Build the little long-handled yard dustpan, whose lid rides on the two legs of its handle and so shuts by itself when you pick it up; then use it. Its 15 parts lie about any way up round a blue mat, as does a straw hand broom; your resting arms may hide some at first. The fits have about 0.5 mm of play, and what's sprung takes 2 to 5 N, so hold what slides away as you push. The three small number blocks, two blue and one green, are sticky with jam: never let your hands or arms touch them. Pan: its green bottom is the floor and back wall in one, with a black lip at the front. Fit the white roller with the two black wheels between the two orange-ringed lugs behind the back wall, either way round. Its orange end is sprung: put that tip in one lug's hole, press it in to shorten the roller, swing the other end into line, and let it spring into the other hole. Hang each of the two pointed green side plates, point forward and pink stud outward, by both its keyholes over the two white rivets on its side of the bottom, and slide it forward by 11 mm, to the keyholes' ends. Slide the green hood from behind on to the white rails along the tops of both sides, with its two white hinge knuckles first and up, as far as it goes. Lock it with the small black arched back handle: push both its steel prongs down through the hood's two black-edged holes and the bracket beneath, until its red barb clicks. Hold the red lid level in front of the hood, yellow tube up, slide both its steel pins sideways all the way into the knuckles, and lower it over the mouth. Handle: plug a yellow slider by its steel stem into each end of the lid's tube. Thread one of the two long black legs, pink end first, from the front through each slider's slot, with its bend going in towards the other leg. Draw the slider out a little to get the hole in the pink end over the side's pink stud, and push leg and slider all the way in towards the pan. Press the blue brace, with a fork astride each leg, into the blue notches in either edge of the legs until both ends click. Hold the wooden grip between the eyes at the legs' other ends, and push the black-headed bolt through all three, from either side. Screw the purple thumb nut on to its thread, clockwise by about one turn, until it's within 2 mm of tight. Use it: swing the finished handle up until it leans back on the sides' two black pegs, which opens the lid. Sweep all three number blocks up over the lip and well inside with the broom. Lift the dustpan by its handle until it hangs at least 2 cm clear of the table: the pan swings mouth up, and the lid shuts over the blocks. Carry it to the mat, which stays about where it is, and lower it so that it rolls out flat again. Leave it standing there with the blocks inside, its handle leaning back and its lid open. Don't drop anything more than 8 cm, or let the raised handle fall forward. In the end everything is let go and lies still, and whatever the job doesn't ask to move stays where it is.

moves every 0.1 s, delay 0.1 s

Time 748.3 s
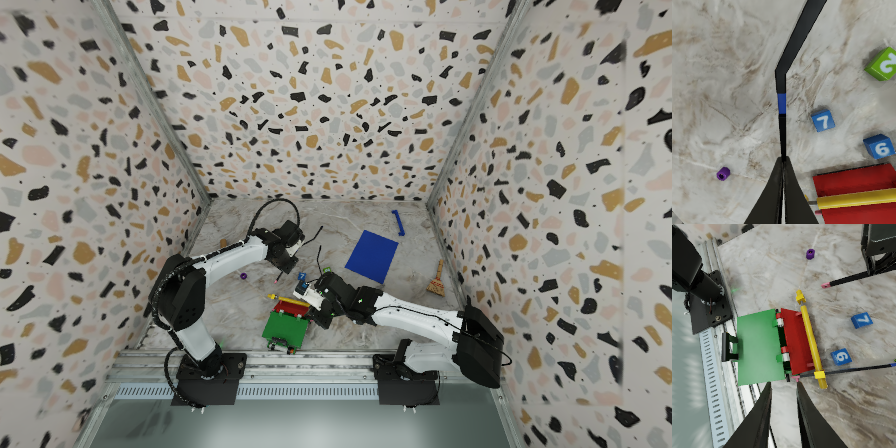C550 R480688309434574511537520591025 L457704366507595530587509451004

R471479487520501527500 L490504490485477497497
R473475486518501528500 L490504489485479498497
R478473485515502529500 L492503489487483499497
R481472485514502530500 L493502489488486500497
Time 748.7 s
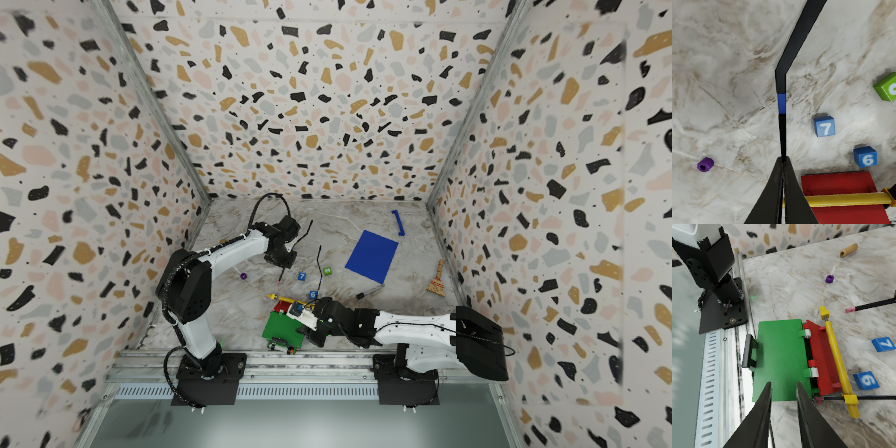C550 R475692301424563514527511596025 L456705366507597523595501468004

R486472485511503529500 L493501488490490501497
R489472486509503529500 L494500488491494502497
R490471495506505525500 L494500489493497503497
R492477500504506521500 L494500490493498503497
